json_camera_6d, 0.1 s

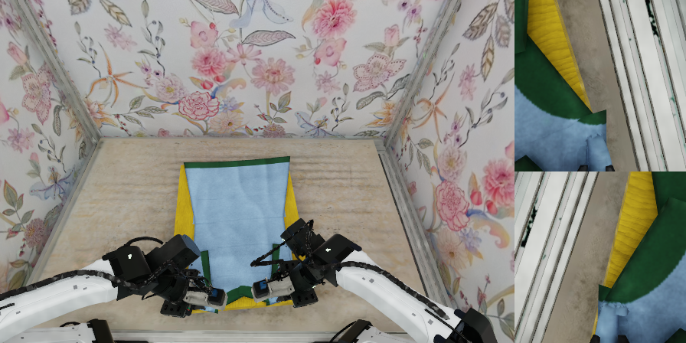R 56 305 753, -45 64 61, -31 -76 57, 10. L -133 320 740, 46 62 63, -22 77 -60, 10. Camera 877, 0 -64 -77
{"right": {"position": [0.056, 0.305, 0.753], "rotation": [-0.836, -0.072, -0.543, -0.306, -0.761, 0.572], "gripper": 0.010}, "left": {"position": [-0.133, 0.320, 0.740], "rotation": [0.859, -0.136, -0.493, -0.222, 0.769, -0.599], "gripper": 0.010}}

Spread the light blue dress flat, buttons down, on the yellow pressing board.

{"right": {"position": [0.059, 0.314, 0.750], "rotation": [-0.839, -0.083, -0.537, -0.314, -0.732, 0.604], "gripper": 0.007}, "left": {"position": [-0.137, 0.325, 0.738], "rotation": [0.866, -0.131, -0.483, -0.231, 0.751, -0.619], "gripper": 0.008}}
